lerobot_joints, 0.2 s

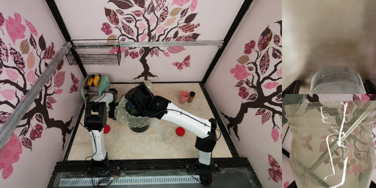R joints 65 111 123 -53 67 -89, 330 35 383, 96 -12 -27, 29 58 77, 74. L joints -4 121 87 -56 1 -94, 390 279 13, 0 0 -100, 100 0 0, 90. Camera -131 73 881, 65 -1 -76, -2 -100 0
{"right_j1.pos": 64.7, "right_j2.pos": 110.8, "right_j3.pos": 123.4, "right_j4.pos": -53.3, "right_j5.pos": 67.0, "right_j6.pos": -89.3, "right_grip.pos": 81, "left_j1.pos": -4.3, "left_j2.pos": 121.3, "left_j3.pos": 86.8, "left_j4.pos": -55.9, "left_j5.pos": 0.9, "left_j6.pos": -93.7, "left_grip.pos": 99}

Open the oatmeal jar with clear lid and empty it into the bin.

{"right_j1.pos": 63.0, "right_j2.pos": 109.3, "right_j3.pos": 121.5, "right_j4.pos": -50.3, "right_j5.pos": 64.8, "right_j6.pos": -60.7, "right_grip.pos": 37, "left_j1.pos": -4.2, "left_j2.pos": 119.4, "left_j3.pos": 91.0, "left_j4.pos": -62.6, "left_j5.pos": 1.2, "left_j6.pos": -93.6, "left_grip.pos": 100}
